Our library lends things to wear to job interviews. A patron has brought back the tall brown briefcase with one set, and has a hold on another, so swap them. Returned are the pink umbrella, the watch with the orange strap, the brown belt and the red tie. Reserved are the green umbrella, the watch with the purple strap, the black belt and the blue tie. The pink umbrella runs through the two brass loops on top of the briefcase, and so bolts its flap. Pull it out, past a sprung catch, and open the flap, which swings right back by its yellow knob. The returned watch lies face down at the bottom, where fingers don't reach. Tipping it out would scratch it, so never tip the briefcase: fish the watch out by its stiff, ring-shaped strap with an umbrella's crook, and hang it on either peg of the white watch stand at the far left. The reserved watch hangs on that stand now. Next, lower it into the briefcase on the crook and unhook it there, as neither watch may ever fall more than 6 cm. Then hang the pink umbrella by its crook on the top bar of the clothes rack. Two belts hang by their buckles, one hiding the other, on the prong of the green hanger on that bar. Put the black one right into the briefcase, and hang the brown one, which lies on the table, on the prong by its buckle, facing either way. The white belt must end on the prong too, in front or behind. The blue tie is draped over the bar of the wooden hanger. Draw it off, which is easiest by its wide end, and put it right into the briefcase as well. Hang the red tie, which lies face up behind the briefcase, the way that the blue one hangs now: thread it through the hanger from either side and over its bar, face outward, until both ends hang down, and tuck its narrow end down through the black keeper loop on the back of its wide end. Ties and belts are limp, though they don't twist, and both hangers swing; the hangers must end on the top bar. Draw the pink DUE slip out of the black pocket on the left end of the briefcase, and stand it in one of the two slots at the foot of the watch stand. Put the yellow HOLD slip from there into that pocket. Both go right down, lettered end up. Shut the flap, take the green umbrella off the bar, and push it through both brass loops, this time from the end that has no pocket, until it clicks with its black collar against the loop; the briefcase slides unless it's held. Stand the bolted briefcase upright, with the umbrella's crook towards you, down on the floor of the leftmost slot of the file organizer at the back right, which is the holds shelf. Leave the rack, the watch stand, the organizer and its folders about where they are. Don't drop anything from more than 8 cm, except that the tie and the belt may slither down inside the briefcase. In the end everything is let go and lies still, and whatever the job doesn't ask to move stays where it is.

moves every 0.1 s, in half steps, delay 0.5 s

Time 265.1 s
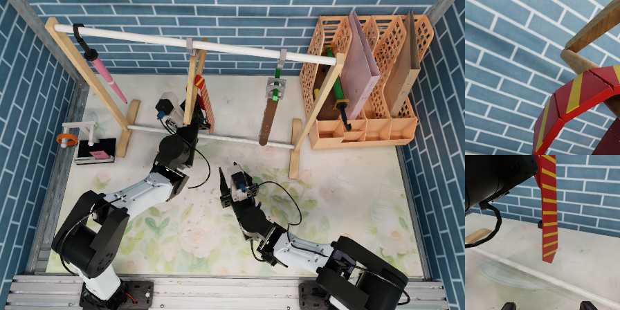C567 R497682320463505593593500537039 L474663363513482598588456480003

hold
hold
hold
hold
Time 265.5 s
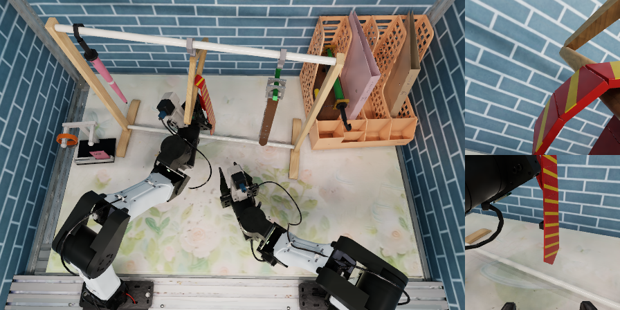C567 R497682320463505593593500537039 L474663363513483598588456481003

hold
L499508494502500504497
L501518490505500507497
L503526490505502509497
L505538489505502511497
L507550493503502512497
L509558493502504514497
L507562495500504514497
L504564496498504516497
L500560500496500515497
L496558504495498511497
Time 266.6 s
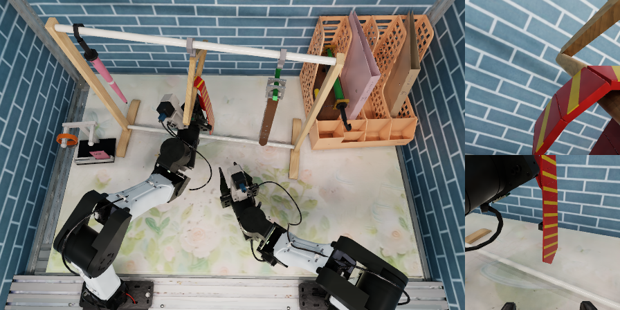C567 R497682320463505593593500537039 L474663362512479597588457480003

L498550504493498509497
L496542502495498509497
L496532500495498509517
L496530500497498506517
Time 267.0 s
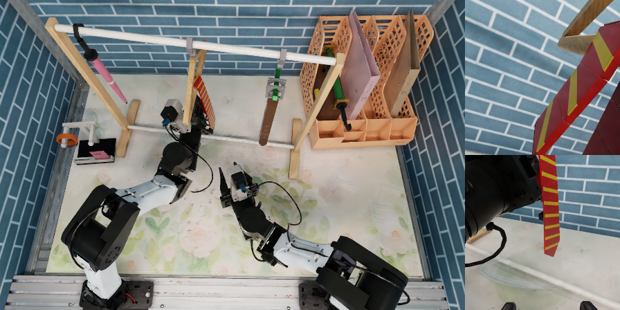C567 R497682320463505593593500537039 L475668362513479597589460479003

L496530500497498506513
L496530500497498506500
L496524498497500506500
L498514496
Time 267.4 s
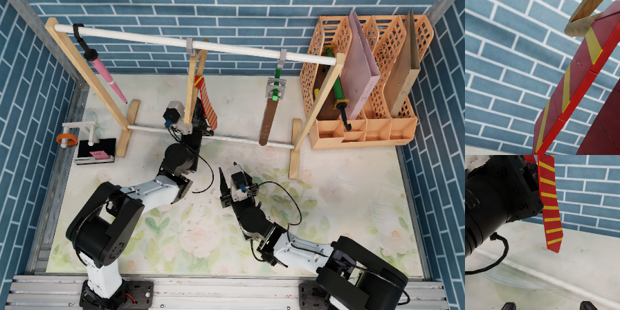C567 R497682320463505593593500537039 L475671363513480597590461480005

L493492477504498500500
L489472457509496495500
L487478439507496495500
L488472429508498497500
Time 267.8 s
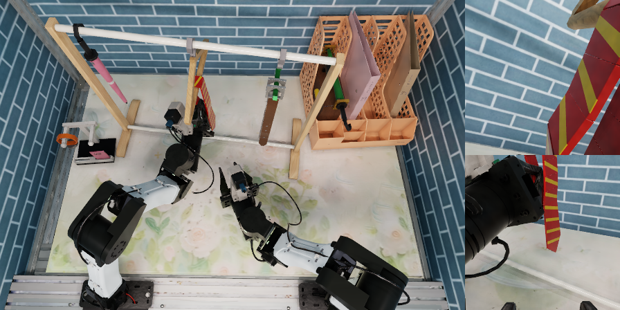C567 R497682320463505593593500537039 L475673363513481597590462480019

L487468423508500503520
L485470419505502511520
L482486415500504520510
L484498413493506527500
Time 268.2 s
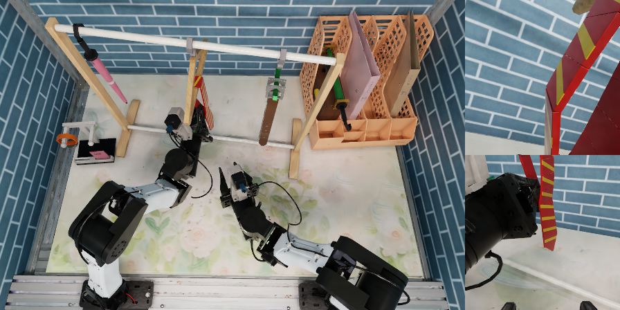C567 R497682320463505593593500537039 L474677360513484598592464482019

L490498431497506523500
L496496448498506514500
L499496474501504508500
L499494488
